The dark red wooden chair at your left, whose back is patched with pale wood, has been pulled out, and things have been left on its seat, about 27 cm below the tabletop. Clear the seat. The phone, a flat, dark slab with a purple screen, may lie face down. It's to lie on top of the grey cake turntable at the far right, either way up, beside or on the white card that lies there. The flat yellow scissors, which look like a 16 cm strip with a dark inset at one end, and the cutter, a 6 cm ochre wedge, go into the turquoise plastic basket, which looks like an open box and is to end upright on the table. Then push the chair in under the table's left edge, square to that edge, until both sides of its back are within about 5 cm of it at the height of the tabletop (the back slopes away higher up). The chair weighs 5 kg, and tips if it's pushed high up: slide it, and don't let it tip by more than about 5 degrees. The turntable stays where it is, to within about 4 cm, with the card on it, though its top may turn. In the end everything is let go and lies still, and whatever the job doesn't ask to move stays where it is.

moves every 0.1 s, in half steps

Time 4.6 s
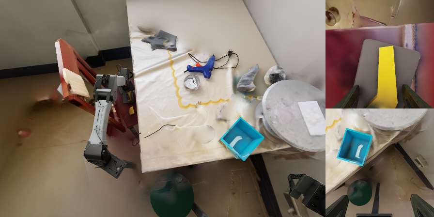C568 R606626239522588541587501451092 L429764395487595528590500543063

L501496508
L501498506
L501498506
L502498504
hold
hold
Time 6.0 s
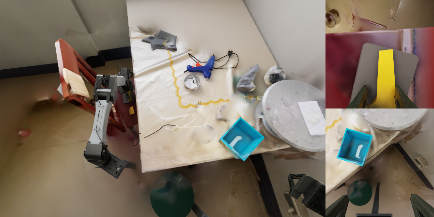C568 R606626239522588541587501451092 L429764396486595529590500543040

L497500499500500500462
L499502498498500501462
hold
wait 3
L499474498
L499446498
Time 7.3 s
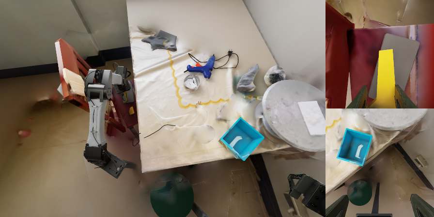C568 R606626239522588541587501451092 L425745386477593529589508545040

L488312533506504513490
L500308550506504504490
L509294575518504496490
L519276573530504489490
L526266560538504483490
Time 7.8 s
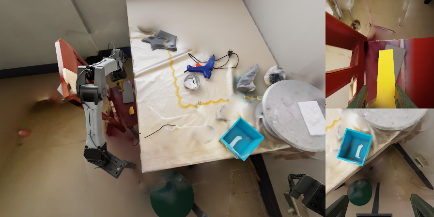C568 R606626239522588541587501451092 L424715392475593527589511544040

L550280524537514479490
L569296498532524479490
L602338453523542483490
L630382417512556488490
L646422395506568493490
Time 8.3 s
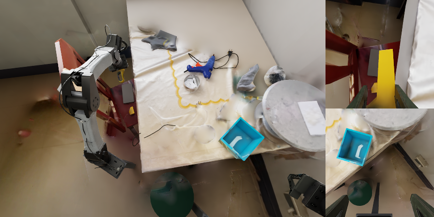C568 R606626239522588541587501451092 L439684388489589544596497528040

L651438390503572497490
L645442386504574498490
L642440385504574498490
L639442383505574498490
L637444379504574498490
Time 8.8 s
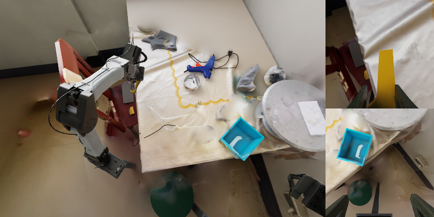C568 R606626239522588541587501451092 L468676367509589545598499482040

L636452377502572499490
L634456378504570498490
L633460376503566497490
L631462375502562495490
L630464378502558495490
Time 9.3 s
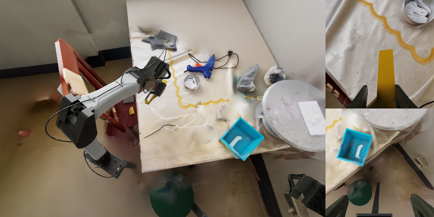C568 R606626239522588541587501451092 L497672344524590537582501442040

L631462379503554492490
L636456386504550489490
L641454393505548487490
L642466394504544489490
L636484392501540493490
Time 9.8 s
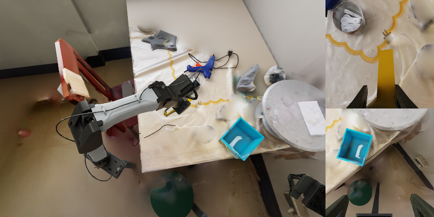C568 R606626239522588541587501451092 L527667321538588529558501419040

L636488392501538493490
L635484395500536491490
L636480397500536491490
L634480398500536491490
L631482399502536490490
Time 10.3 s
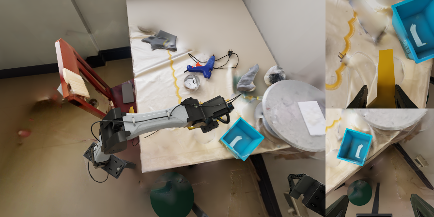C568 R606626239522588541587501451092 L556667300547586519536501407040

L624482400503536492490
L606482412501532493490
L593482424501530493490
L567482444499522494490
L551482456499518492490
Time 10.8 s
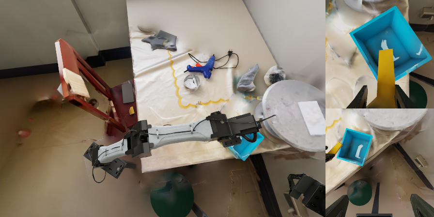C568 R606626239522588541587501451092 L576667285550585513520503402040

L528482470499514494490
L515482478498510495490
L505484482496510495490
L504486483497508497490
L504488483497508497490
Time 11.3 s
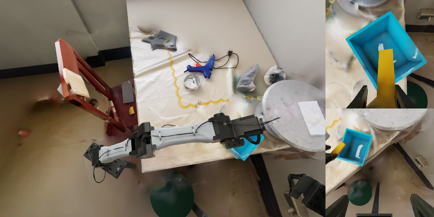C568 R606626239522588541587501451092 L578666284552585512518503402040

L504488483497508497490
L503490486497506497490
L503490488498506496490
L501492493
L500492496
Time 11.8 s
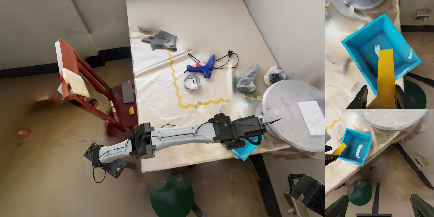C568 R606626239522588541587501451092 L579666282553584510515502401040

L497494499
L494496501
L496496500
L496494500
L498486501
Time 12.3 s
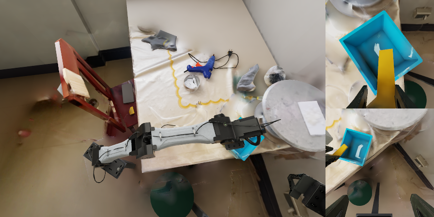C568 R606626239522588541587501451092 L579667282552585509515502401040

L498484501
L498484501
L500482500
L501486502
L501494502
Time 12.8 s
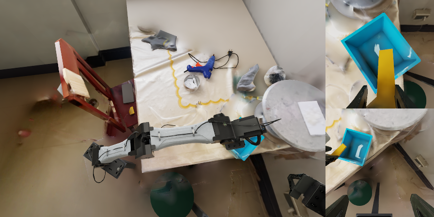C568 R606626239522588541587501451092 L578666282553584509515502401040

hold
hold
L528496503501498488490
L554494505501498478490
L579502505502498469490
L592518506503498466490
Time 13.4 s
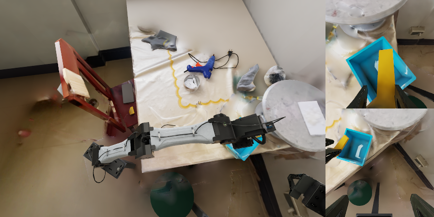C568 R606626239522588541587501451092 L589658283569571511515501401040

L586552506500498474490
L576592504499498487490
L552626504495498504490
L533632501495498513490
L518624501496498515490
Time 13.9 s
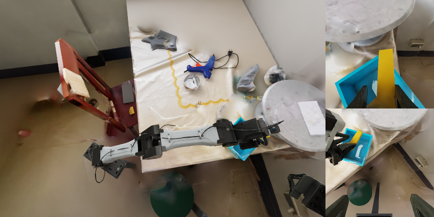C568 R606626239522588541587501451092 L600667284576564512515501401040

L512610501496498515490
L507606501496498515490
L504616500495498518490
L502614499496498517490
L502604499496498515490
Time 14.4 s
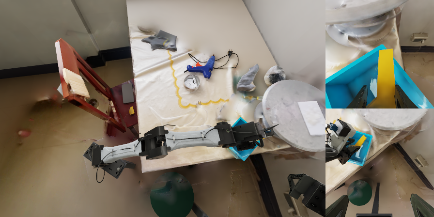C568 R606626239522588541587501451092 L600677284573568511515501401040

L500584500497498512490
L500576500496498511490
L500572500496498511490
L500572500496498511490
L498574501497498512490
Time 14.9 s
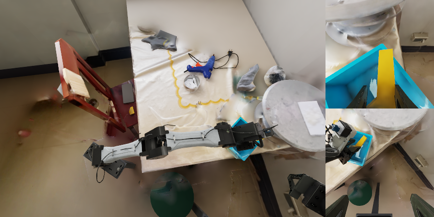C568 R606626239522588541587501451092 L601679284572568511515501401040

L498574501497498512490
L500562500498498510490
L500536500498498505490
L502504499
L502492499
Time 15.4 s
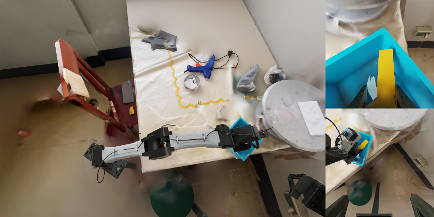C568 R606626239522588541587501451092 L600688284569572511516500401040

L502494499
L502494499
L502494499
hold
hold
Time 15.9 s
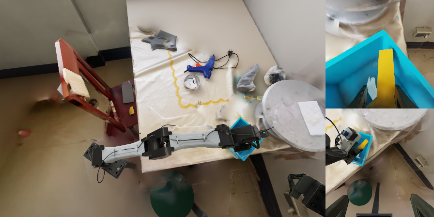C568 R606626239522588541587501451092 L600687284569571511516500401040

hold
L500500500500500500514
L500500500500500500513
L500500500500500500511
hold
hold
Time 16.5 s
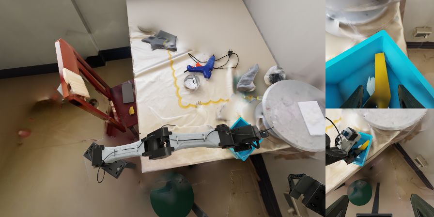C568 R606626239522588541587501451092 L600687284569571511516500401051

hold
L500472500500500496500
L500442500500500491500
L500400500502500484500
L498356501503500477500
L491326504503498472500
L483316505503498472500
L455360522501492482500
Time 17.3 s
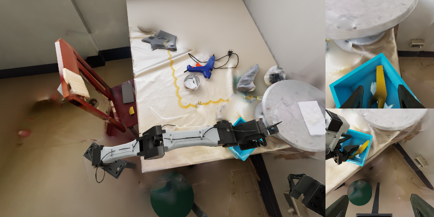C568 R606626239522588541587501451092 L600666284577562512516499401051

L428414536499488492500
L392468558494480507500
L368494582493474514500
L351496604491466515500
L345490609492464512500
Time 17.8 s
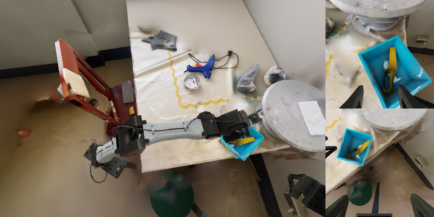C568 R606626239522588541587501451092 L579664293570569517527497404051

L344486603494464511500
L346488596494466511500
L343496595493466514500
L338504593492466517500
L337508591492468517500
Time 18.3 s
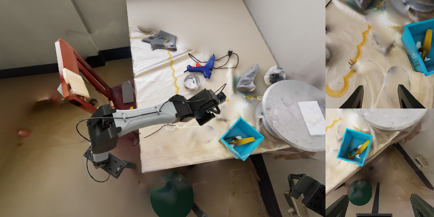C568 R606626239522588541587501451092 L549665313557578527548495413051

L339508586491468515500
L340510583493470514500
L341512581493470514500
L342516578495470513500
L343518575496470511500
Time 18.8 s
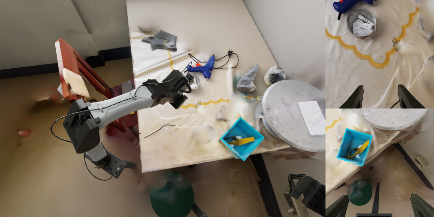C568 R606626239522588541587501451092 L518667332541584536569497428051

L342520573499468507506
L344520573500468504506
L347520576505464502508
L350520577508464499505
L349522575510460498508
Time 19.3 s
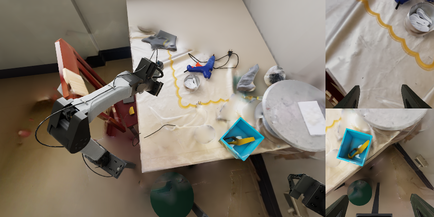C568 R606626239522588541587501451092 L488672352529583547587499450063

L349524575511458495506
L351526574512456493509
L352528571514454492507
L354534570513452490510
L353546569510450489507
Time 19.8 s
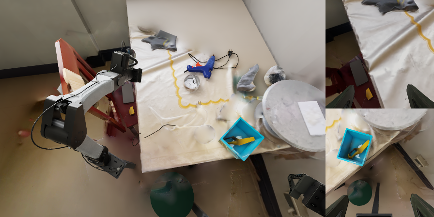C568 R606626239522588541587501451092 L459672373517571568598496480079

L352566567506448489510
L354580560501448488507
L368600543497450493508
L379614529494454496505
L409640503486464504500
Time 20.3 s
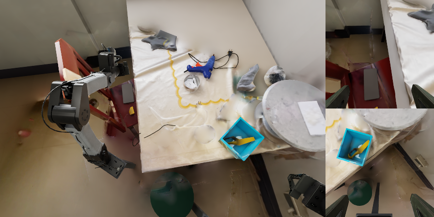C568 R606626239522588541587501451092 L435686389499566575599490510091

L428660479480470509500
L446680461476476515500
L452688451476480519500
L457690456481482521500
L464688463486484523500
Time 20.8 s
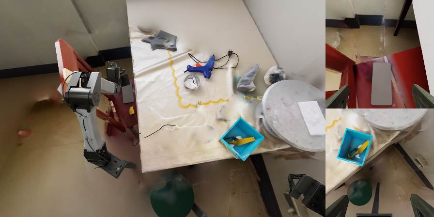C568 R606626239522588541587501451092 L427719388485570570597498522091

L475678474486490513500
L493664488487498501500
L507622510493504488500
L514594518493508479500
L516566512494510476500
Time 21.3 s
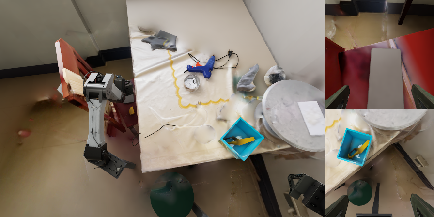C568 R606626239522588541587501451092 L428748388488575565598498521091

L511552506494508476500
L502536495493504484500
L495526489493502490500
L492516486496500495500
L490514487
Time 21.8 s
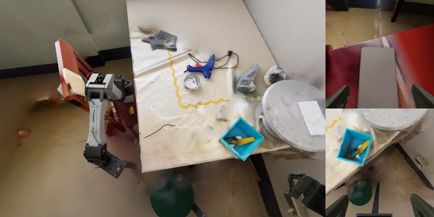C568 R606626239522588541587501451092 L431752390496576565598490518091

L487514486
L487514486
L487512486
L493510488
L498506490
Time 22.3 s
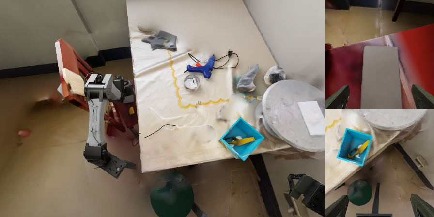C568 R606626239522588541587501451092 L429753389495577564598490519091

L500506491
L500506491
L500506491
L501504493
L500502496
hold
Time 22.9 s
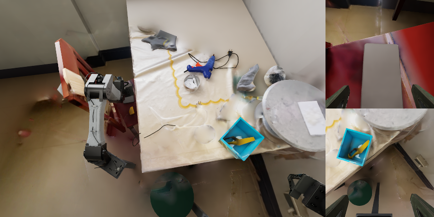C568 R606626239522588541587501451092 L429754388495577563598490519091

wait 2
L502518499
L506538499
L506550499
L507546510
L506526524
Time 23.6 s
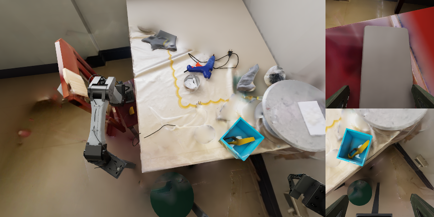C568 R606626239522588541587501451092 L429764384495580560598491520091

L505512531508502499500
L506500528506502499500
L507496525
L506496519
L505496517
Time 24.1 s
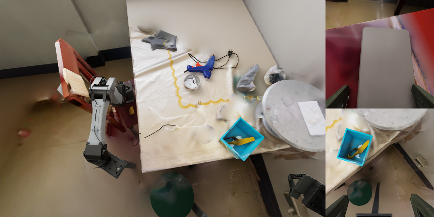C568 R606626239522588541587501451092 L429765385495578562598490520091

L507496516
L507496516
L505496511
L503496507
L502498505
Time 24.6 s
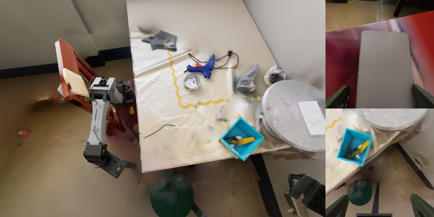C568 R606626239522588541587501451092 L429765387496578563598490520091

L500498504
hold
hold
hold
L510500502
L519500505
